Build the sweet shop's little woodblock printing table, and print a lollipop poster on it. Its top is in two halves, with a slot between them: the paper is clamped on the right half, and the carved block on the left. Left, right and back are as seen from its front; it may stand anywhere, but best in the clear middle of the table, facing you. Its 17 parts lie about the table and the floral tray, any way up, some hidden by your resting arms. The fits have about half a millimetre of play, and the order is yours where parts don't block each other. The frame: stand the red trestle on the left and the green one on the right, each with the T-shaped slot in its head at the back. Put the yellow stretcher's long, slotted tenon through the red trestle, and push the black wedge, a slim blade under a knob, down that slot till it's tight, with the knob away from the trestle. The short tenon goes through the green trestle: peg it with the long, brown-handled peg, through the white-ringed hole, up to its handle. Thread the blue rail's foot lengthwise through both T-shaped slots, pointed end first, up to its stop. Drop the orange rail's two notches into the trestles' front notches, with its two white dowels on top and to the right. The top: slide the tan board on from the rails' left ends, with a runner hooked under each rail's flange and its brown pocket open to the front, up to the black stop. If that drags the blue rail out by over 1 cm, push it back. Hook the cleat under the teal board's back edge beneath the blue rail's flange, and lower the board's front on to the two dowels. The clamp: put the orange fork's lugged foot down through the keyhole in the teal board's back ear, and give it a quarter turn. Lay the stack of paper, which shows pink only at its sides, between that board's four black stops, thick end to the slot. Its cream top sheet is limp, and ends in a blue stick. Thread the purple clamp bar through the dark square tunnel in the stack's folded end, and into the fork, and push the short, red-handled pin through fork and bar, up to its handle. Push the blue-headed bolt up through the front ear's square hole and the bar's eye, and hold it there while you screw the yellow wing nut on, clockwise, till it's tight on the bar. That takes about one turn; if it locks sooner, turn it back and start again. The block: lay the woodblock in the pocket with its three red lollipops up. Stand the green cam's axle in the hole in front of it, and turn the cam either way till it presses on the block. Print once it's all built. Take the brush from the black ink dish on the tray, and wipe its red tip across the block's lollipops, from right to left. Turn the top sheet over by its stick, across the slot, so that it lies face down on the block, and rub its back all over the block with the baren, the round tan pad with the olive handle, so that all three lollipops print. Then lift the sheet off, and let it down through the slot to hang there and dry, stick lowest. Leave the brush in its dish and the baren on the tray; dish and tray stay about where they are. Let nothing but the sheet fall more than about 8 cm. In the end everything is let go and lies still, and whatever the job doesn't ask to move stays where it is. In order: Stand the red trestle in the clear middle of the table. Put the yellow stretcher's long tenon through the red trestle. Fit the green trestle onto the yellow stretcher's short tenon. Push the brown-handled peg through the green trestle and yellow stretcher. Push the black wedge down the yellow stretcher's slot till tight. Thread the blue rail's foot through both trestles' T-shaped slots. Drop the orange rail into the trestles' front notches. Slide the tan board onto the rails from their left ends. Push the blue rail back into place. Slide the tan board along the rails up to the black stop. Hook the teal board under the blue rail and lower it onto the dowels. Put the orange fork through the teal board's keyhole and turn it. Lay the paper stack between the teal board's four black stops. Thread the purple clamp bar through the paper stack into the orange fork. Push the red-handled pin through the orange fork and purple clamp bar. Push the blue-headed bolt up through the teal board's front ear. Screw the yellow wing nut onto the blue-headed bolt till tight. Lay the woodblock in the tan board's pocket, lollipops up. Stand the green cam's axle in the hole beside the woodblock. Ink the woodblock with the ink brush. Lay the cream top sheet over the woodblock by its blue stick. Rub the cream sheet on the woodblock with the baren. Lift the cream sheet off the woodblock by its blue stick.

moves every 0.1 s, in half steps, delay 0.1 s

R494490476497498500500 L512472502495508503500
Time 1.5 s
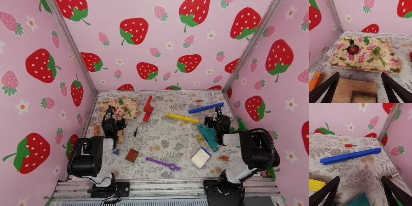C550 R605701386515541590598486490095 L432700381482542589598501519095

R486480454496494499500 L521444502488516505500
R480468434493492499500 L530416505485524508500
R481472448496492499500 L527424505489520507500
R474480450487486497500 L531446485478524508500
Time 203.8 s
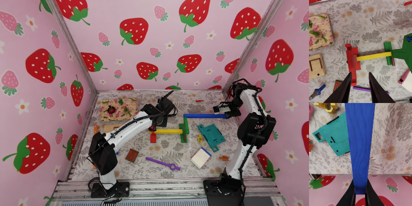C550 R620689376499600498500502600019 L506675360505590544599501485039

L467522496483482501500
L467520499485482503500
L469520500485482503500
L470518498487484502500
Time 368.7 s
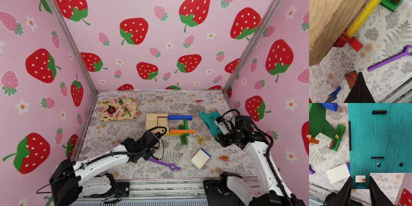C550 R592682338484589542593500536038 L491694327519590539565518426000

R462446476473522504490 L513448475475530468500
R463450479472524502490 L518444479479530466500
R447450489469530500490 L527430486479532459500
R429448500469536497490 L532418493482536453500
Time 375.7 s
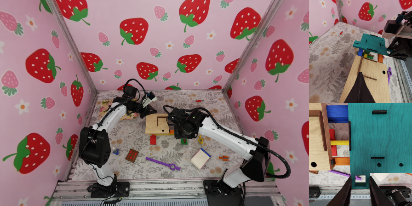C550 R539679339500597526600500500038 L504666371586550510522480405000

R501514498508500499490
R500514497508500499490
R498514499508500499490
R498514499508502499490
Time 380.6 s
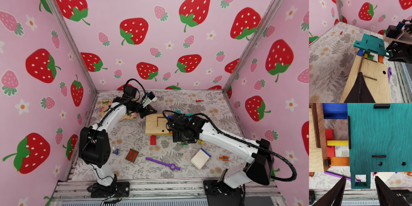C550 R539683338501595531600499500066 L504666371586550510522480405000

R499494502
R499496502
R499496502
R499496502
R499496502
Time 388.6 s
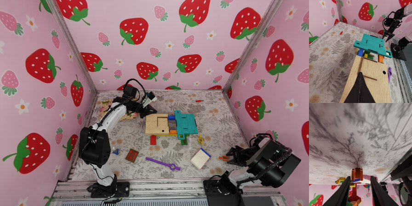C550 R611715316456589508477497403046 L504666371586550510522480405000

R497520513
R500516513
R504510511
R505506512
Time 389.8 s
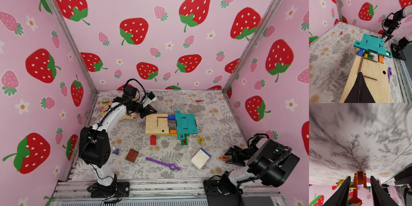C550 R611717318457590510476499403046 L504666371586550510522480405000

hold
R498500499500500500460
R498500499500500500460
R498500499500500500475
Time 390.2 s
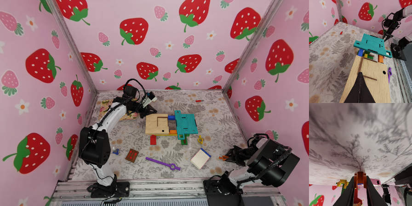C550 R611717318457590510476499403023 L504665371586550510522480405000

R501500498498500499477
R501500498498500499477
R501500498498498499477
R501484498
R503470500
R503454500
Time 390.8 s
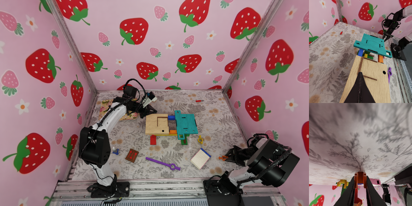C550 R610717318456589510476499403024 L504665371586550510522480405000

R504444501
R501456498
R498472493
R496484492
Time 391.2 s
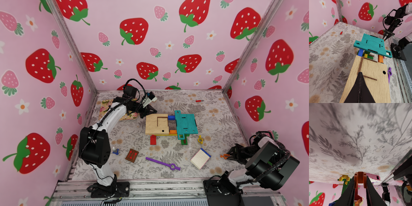C550 R611711318457590510476500403024 L504665371586550510522480405000

R501486496
R503488497
R504488498
R504490501
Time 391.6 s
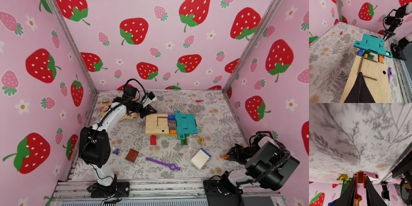C550 R610711318457590509476498403024 L504665371586550510522481405000

R504492501
R503496500
hold
hold
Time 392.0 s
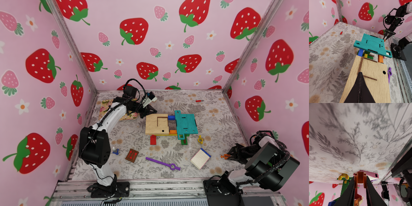C550 R611710318457590509476498403024 L504665371586550510522481405000

hold
hold
R498478499509490495490 L520490480512498505500
R497458497516480490490 L539480460524496509500
R497450497516476490490 L543476452528496510500
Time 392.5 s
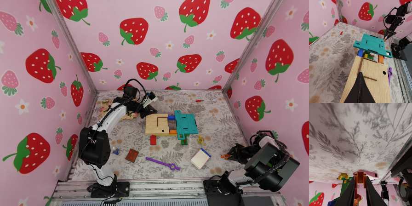C550 R611707318459591511479502402024 L507665367585551511522484404000

R494452500518470491490 L544482454533492510500
R490458499515464494490 L539502463536488510500
R489468501514468496490 L530520473529486512500
R488466505515464494490 L532524472532484509500
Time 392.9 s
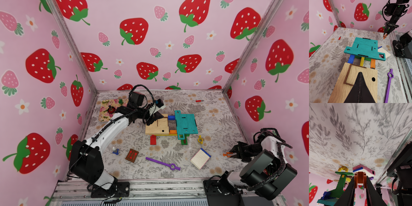C550 R611700318463592514493512401024 L515662355583553518520502402000

R488466511515462494490 L529522472539480504500
R490470512515466494490 L522522471536482501500
R491468516518464494490 L520508467539480494500
R489468517519460495490 L517496467543476489500
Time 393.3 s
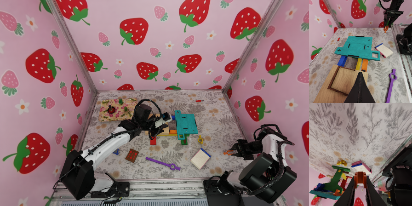C550 R610695320464592514509518402024 L520667345581551528522517404000

R490472518517466496490 L511496475536478488500
R489468522519462495490 L507486498525482489500
R487466525522458495490 L501482527516482490500
R484460531525452495490 L495492530509484495500
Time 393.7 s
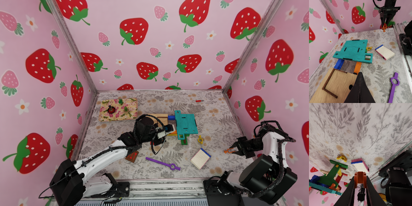C550 R609690322465593514527524407024 L522666339582543538527529408000

R483458536528450495490 L496500520505488497500
R480460536527448496490 L494506516503490497500
R480462536527448496490 L496508515501492498500
R479466537525448498490 L497506510
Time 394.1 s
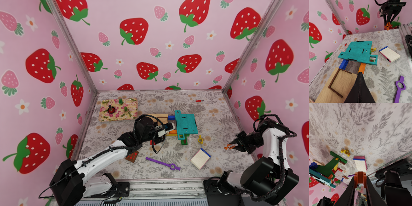C550 R607683326466593517551533420024 L522666340581542542530531410000

R478468539525448498490 L499502507
R475468542527448499490 L499504504
R475468545527446499490 L500506503
R475468545527446499490 L499506502
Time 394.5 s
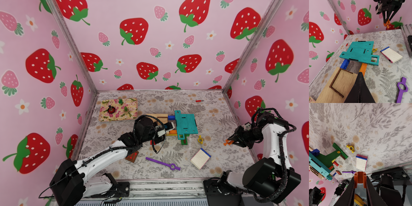C550 R604677331465592518570538439024 L522665341581541543532531411000

R474470546527446499490 L500506500
R470472545526448501490 L500506500
R469472547526448501490 L500506500
R467472548527448502490 L500506500
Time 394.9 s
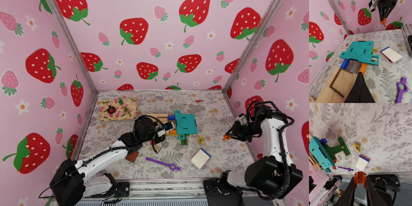C550 R601672336463591518584541464024 L522666341580541543532531411000

R467472548528448500490 L500504500
R464472548528448500490
R462474549527446502490
R459474552529446503490
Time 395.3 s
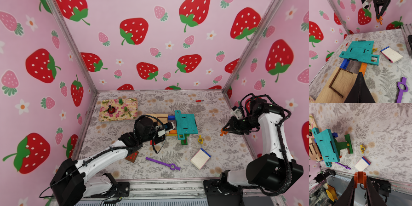C550 R596667342461590519591541491024 L522666341580541543532531410000

R457476550527446505490
R455478551529448503490
R453478549529448503490
R450478550529448506490
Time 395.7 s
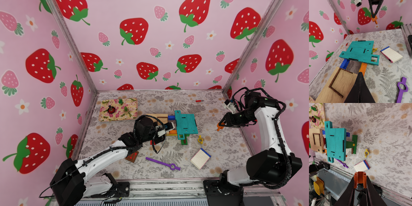C550 R591663348457589518590539519024 L522666341580541543532531411000

R449480551529448506490
R445482553529446506490
R443482552529446506490
R441484552529446506490
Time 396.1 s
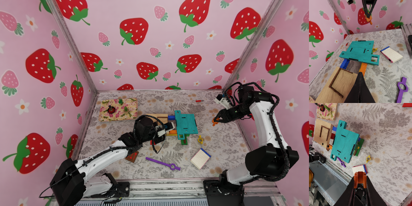C550 R584660354454587517582535545024 L522666341580541543532531411000

R439486551528448508490
R435488550528448508490
R432490550529448509490
R428492549529448509490
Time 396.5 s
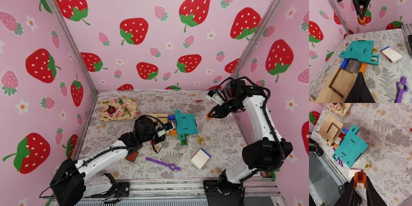C550 R576658360450585515568528568024 L522666341580541543532531410000

R425492549529448512490
R422496552529448512490
R419498552529448512490
R414504553529446512490
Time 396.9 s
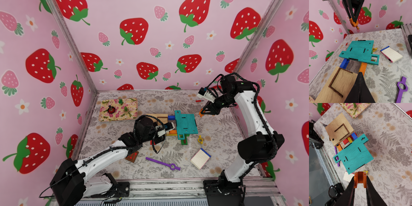C550 R565657365446583510548520585024 L522666341580542543532531410000

R411506553529446512490
R408512553530448514490
R405518554528450516490
R427516543522462514490
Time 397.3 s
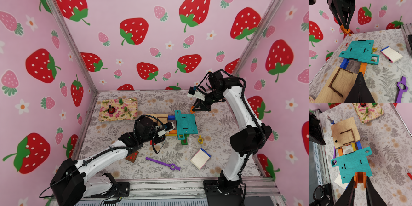C550 R553658371442582505524511596024 L522666341580542543532531410000

R431520544520468514490
R437520541517472514490
R437522541515474513490
R439524538512478513490
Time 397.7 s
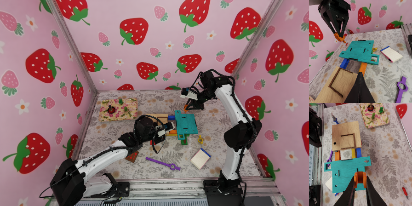C550 R546661375441580502510505599024 L522666341580542543532531410000

R449522533511480512490
R457516529510484513490
R464516524508488512490
R470520520505492512490
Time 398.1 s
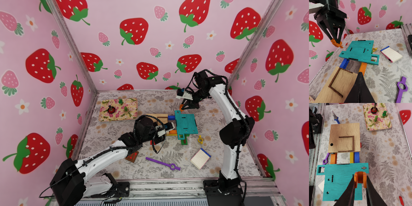C550 R542664377440580500504502600024 L522666341580542543532531410000

R473524517504494511490
R476530513502494510490
R476528513504494511490
R476520513504494511490
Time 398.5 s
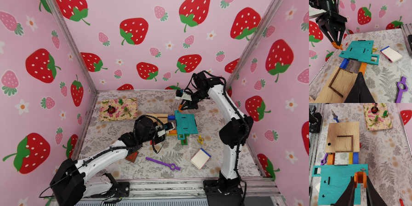C550 R541667378440580500503503600024 L522666341580542543532531410000

R477510512507494511490
R478502510507494511490
R479502509504494511490
R479502506504494511490
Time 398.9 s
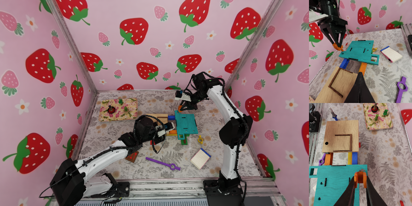C550 R541668378440580500503502600024 L522666341580542543532531410000

R479502506504496511490
R482504506502496510490
R488502505502498507490
R492496504
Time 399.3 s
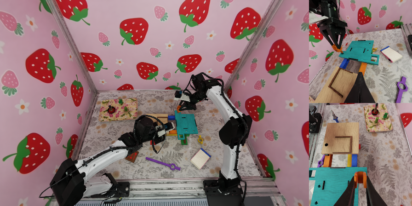C550 R539668379437577500501501600024 L522666341580542543532531410000

hold
hold
R501504498
R501504498
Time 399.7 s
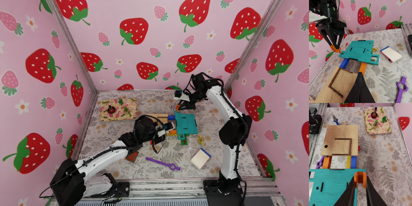C550 R538668379435576500500500600024 L522666341580542543532531410000

hold
hold
hold
R503506500
R504510501500502497490
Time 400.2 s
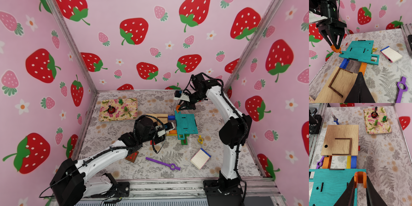C550 R538669379436576500500500600024 L522666341580542543532531410000

R504512501
R505510504500504497490
R506502505
R506500505
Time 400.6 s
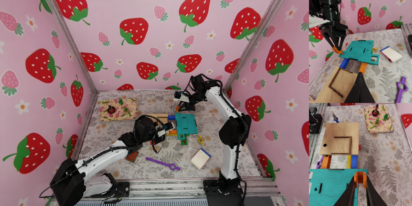C550 R538671379436577499501502600024 L522666341580542543532531410000

R505500504
R505500504
R506500505
R505500504
R505500504
R505500504
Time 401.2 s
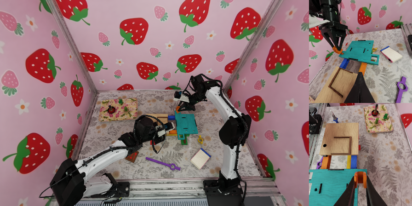C550 R538671379436577499501502600024 L522666341580542543532531410000

R505500504
R505500504
R504500501
R504500501
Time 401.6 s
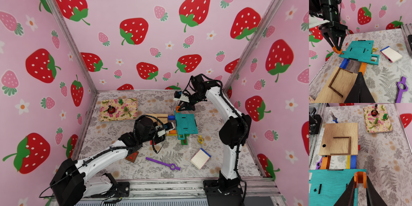C550 R538671379436577500502502600024 L522666341580542543532531410000

R504500501
hold
R500494497
R500494497
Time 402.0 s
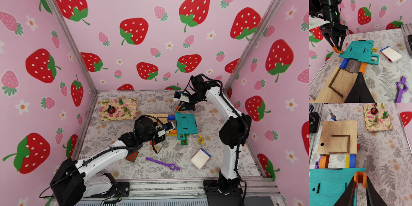C550 R539671380437578501502501600024 L522666341580542543532531410000

R500500497
R500504497
R498508496500498503490
R498512499
R498514499
R498514499
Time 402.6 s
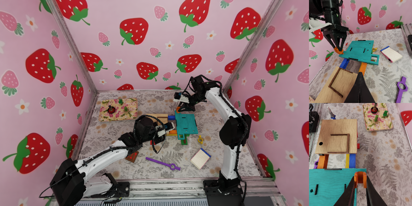C550 R539674380437578500502501600024 L522666341580542543532531410000

R497508497
R497506497
R497506497
R497506497
